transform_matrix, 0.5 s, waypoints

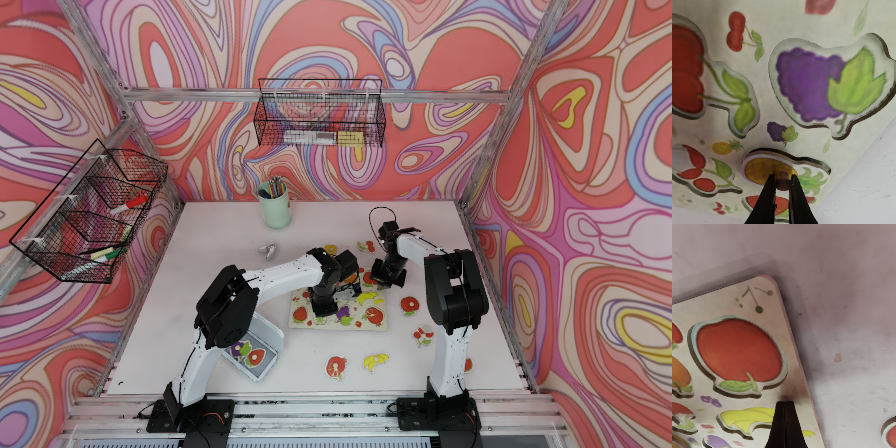R 349 -197 23, -4 19 -98, -34 -93 -17, 0. L 268 -10 32, 0 6 -100, -97 -25 -2, 11. Camera -127 -48 895, 65 -1 -76, -1 -100 0
right matrix: 0.940 -0.339 -0.035 0.349 -0.326 -0.926 0.192 -0.197 -0.098 -0.169 -0.981 0.023; gripper: 0.000
left matrix: 0.253 -0.968 0.004 0.268 -0.966 -0.252 0.061 -0.010 -0.058 -0.019 -0.998 0.032; gripper: 0.011

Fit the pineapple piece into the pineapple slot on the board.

right matrix: 0.938 -0.347 -0.029 0.349 -0.335 -0.923 0.190 -0.197 -0.092 -0.169 -0.981 0.023
left matrix: 0.261 -0.965 -0.003 0.266 -0.963 -0.260 0.072 -0.010 -0.070 -0.016 -0.997 0.025; gripper: 0.000
